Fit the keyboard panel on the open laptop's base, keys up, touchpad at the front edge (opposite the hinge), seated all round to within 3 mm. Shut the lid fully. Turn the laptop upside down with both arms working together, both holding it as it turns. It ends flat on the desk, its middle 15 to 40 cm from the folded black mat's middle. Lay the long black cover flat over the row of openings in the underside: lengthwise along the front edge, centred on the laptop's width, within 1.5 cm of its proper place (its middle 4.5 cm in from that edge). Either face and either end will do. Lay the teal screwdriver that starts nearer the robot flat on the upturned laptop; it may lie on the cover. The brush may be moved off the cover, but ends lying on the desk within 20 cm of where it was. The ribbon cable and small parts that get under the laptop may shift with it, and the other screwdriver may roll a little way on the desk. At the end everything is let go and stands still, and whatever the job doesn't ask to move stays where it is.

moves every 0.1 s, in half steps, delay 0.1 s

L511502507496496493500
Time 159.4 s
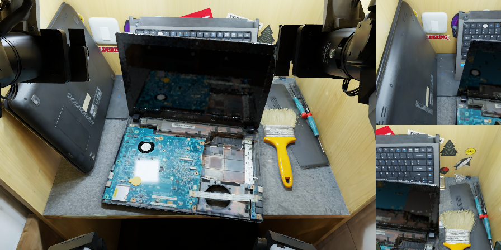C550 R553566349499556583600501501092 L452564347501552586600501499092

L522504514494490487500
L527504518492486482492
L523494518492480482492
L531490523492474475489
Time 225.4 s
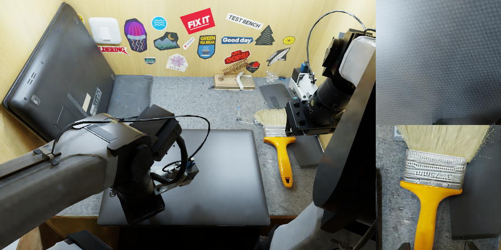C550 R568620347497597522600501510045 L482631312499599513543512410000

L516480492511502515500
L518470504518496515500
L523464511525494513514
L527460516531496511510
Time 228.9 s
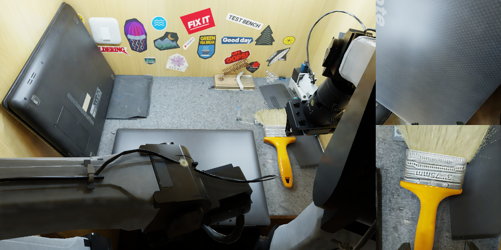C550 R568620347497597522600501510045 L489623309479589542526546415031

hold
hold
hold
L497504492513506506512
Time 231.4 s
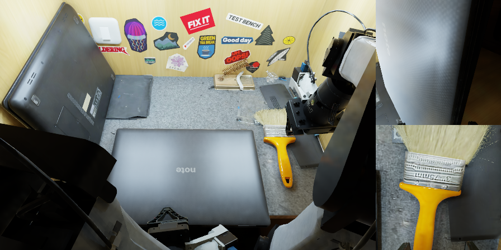C550 R568619348498597523600500510045 L495631304491558581506581442051

R496500493 L492504503
R497500492 L492502503
R496500493 L492502503
R497500492 L492502503
R497500492 L492502503
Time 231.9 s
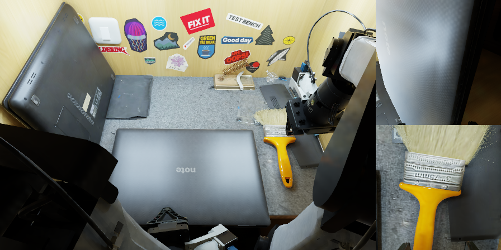C550 R568619348498597523600500510045 L495631304491558581507581442051

R496500493 L492502503
R496500493 L492502503
R497500492 L494502502
R497500492 L497502503
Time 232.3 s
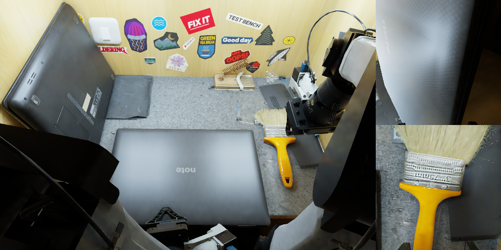C550 R568619348498597523600500510045 L494631305491558581507581442051

R496500493
R496500493
R497500492
R497500492
R492518494496508499500
R487536494488512496500
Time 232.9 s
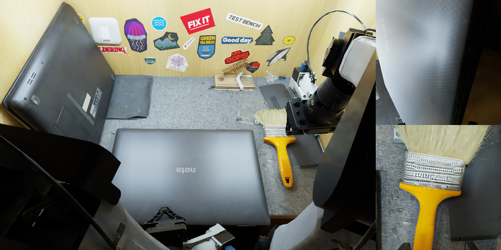C550 R568619348498597523600500509045 L494631305490558581506582443051

R485554492480518492500
R483568487475520489500
R486570496473528482500
R490564508473532475500
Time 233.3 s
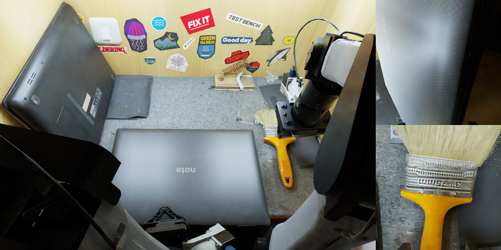C550 R565626349503599516600497506045 L494631305490557581506582443051

R498546507480528479500
R513532500490522484500
R519524494499516490500
R514530487498510494500
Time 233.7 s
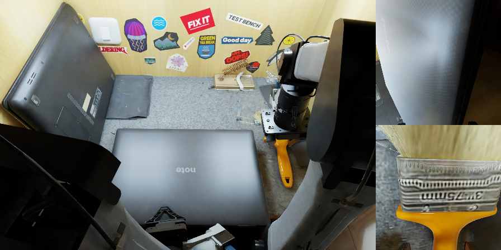C550 R563634350512599504599488498045 L494631305490557581506582443051

R509536476493508498500
R507538472492506501500
R507534477494506500500
R507528478494506500500
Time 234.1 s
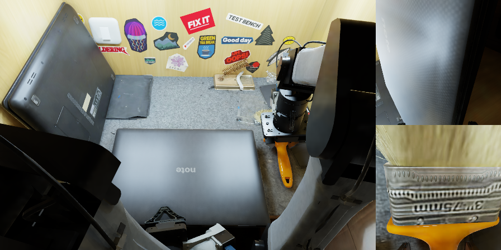C550 R564637349513599504599487497045 L494631305490557581506582443051

R506522479494504500492
R506518481496504499492
R507516483496504499484
R507514483496504499484
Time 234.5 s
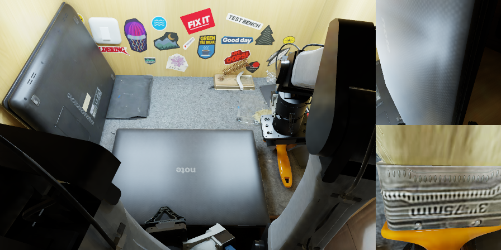C550 R564638349513599503599487496035 L494631305490557581506582443051

R505514484496504501484
R505514484496504501484
R505514484496504501492
R505514484496504501492
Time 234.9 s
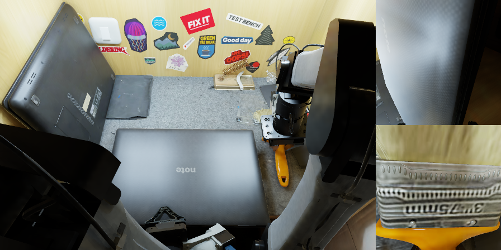C550 R564638349513599503599487496027 L494631305490557581506582443051

R505504490498504501492
R504496494503504501490
R503496495
R503496495
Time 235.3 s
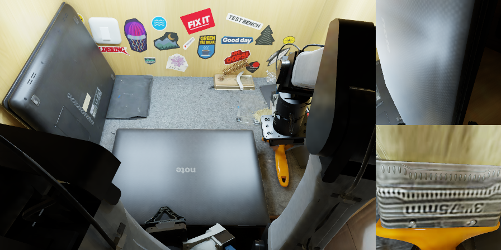C550 R564638349513599503599487496027 L494631305490557581506582443051

R503496495
R503496495
R503496495
R503496495
R503496495
R501496496
R499496498
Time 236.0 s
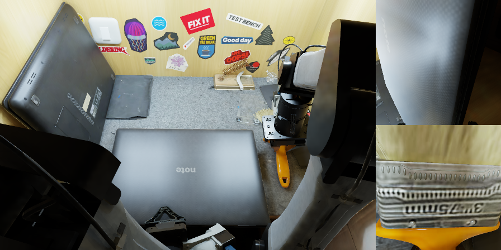C550 R565638348513599504599487495027 L494631305490557581506582443051

hold
R498496501
R498496501
R498496501
R498496501
R499496503
R499496503
R499496503
R496478508503500501490
R496458512506500500490
R499456490506494500490
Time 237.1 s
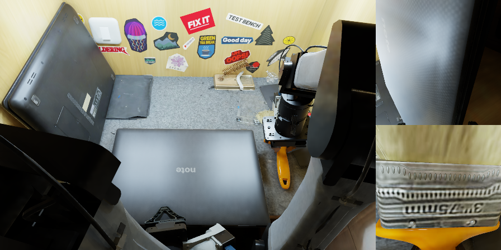C550 R564638346513599502599488494027 L494631305490557581506582443051

R503460472506490500490
R504472444501484502490
R500490451495484504490
R499500448497480503490
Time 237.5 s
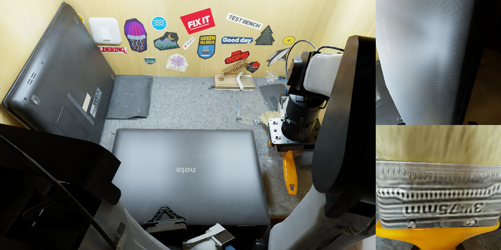C550 R565632339512599503599488495027 L494631305490557581506582443051

R500500443499476503490
R500500445501478502490
R505498446503476501490
R503500435499474503490
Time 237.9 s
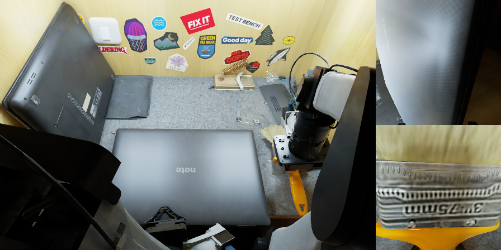C550 R566632328511599502599489501027 L494631305490557581506582443051

R504500444499474503490
R502500442499472503490
R503502435499470503490
R502502442499472503490
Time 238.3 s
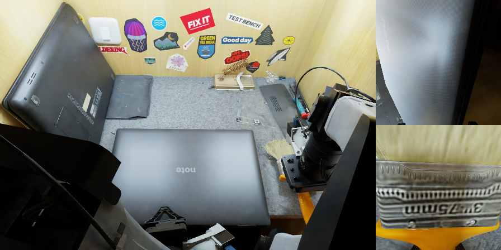C550 R567632317511599503599489508027 L494631305490557581506582443051

R508514449502470499490
R514528449504468499490
R511526463502472499490
R501524485499474503490
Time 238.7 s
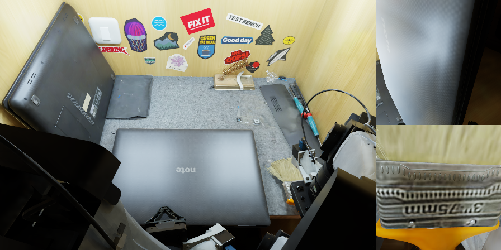C550 R569635305511599504598488514027 L494631305490557581506582443051

R497526503497478505490
R495520504498486507520
R494514502498490507520
R495506504499492504513
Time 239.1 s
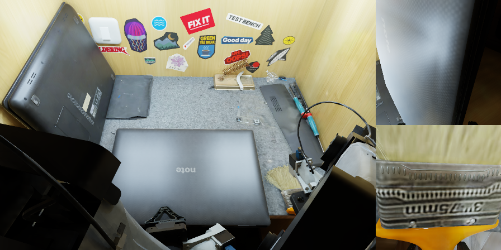C550 R570638304511599504597489521039 L494631305490557581506582443051

R495506504499492504500
R495506504499492504500
R495506504499492504500
R498474507503494501505
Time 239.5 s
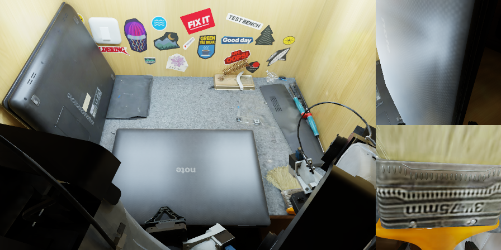C550 R570638304511599504597489522045 L494631305490557581506582443051

R501442510506494498505
R499412517507496496507
R500396530511496494505
R496420537507512502500
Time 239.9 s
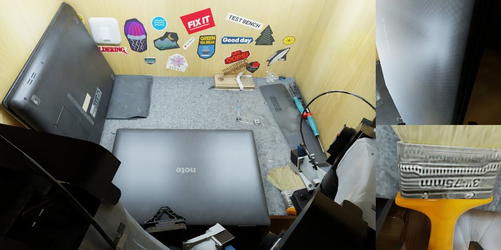C550 R568630303510599503597490522053 L494631305490557581506582443051

R494444544508528510500
R493460547507542515500
R491460547510548516500
R489460550513550514500
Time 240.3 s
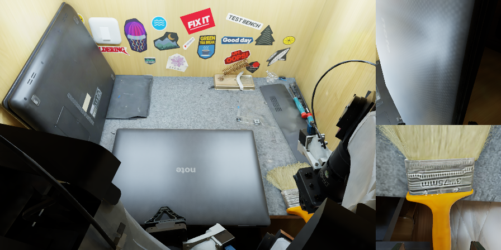C550 R567621307507600504599492509054 L494631305490557581506582443051

R489460550513552514500
R487464549514552516500
R488466551514552516500
R487468549514550516505
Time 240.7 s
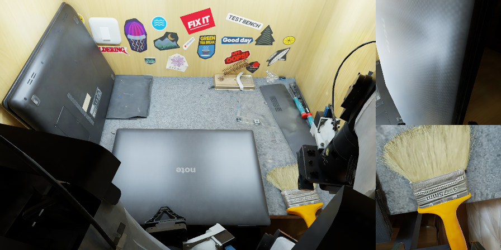C550 R565616312504600509598498483054 L494631305490557581506582443051

R487470549512550517505
R488472551515550518500
R488474553515550518500
R490476556517550518500
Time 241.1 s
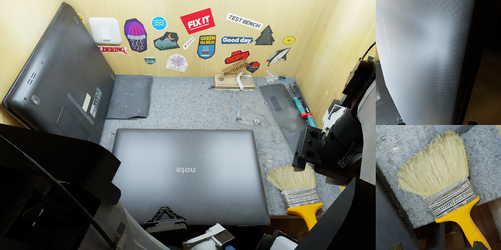C550 R563613317500599514591506458058 L494631305490557581506582443051

R493474561518550517500
R492476558518550517500
R489476554517548518500
R486478551515548520500
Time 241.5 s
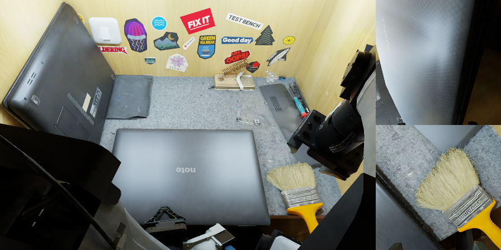C550 R562610324499597523576516437058 L494631305490557581506582443051

R488478553515548520500
R488478553515548520500
R488478551515548520500
R487480549515550518500
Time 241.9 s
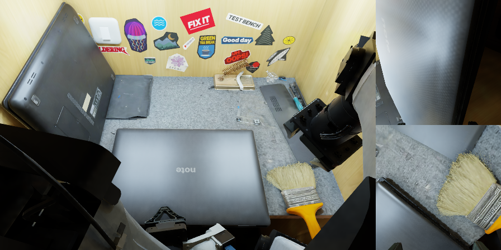C550 R560609329498595530557526422058 L494631305490557581506582443051

R488480546515548518500
R491484537511536513500
R496486531510534511500
R496486531510532509500
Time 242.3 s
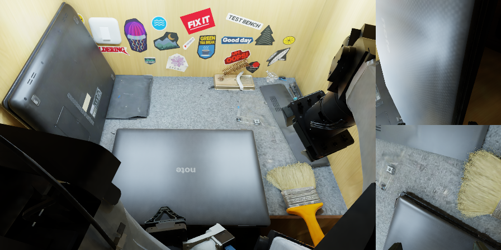C550 R559607334499593537536535413058 L494631305490557581506582443051

R497488528509530508500
R498490526506528506500
R501492523506528504500
R502496512503518503500
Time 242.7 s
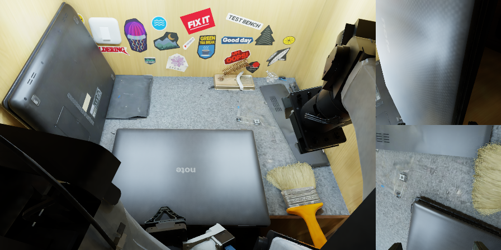C550 R558606338500591541521540411058 L494631305490557581506582443051

R501498504501510502500
hold
hold
hold
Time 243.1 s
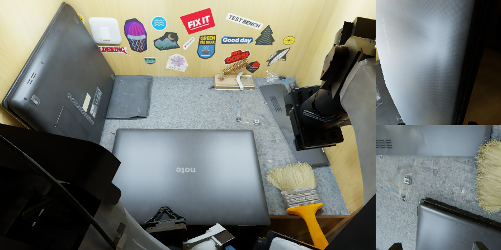C550 R557606338500591542514542410058 L494631305490557581506582443051

hold
L498504513
L494508527502502499500
L492506539
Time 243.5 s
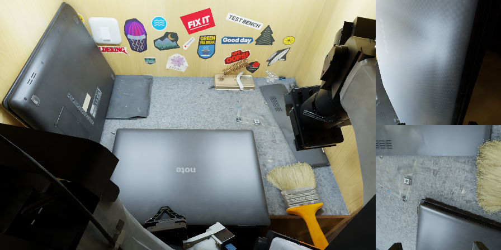C550 R557606338501591542514542410058 L494632306490559581509581442051

L493502541504506507500
L496498537506508511500
L496500520507508515487
L496500508509508514487
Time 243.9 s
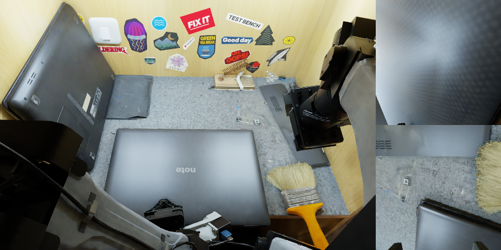C550 R558606338501591542514541410058 L493635310491561579511579440050

L497502503510506509490
L498502501508504506492
L499506498504502505484
L499508496501500504484
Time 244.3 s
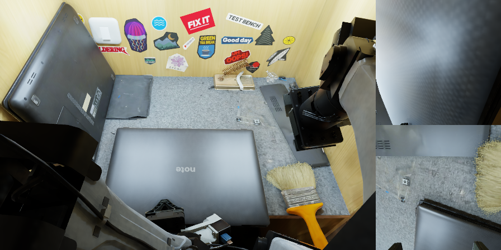C550 R558606338501591541514541410058 L493635311491558581506581442046

L499508496501500502460
L499508496499498503460
L499508496499498503460
L499508496
